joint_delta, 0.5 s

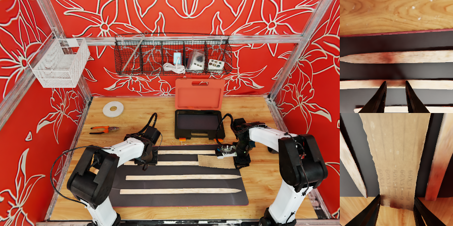R joints 11 105 64 -53 -1 -75, 290 -247 18, -7 0 -100, 99 -8 -7, 57. L joints -26 98 54 -35 -5 -24, 294 180 20, 20 0 -98, -2 -100 -1, 37. Camera -124 69 875, 65 0 -76, -1 -100 -1

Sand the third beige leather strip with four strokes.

R438474475502522420484 L499507480520500502501
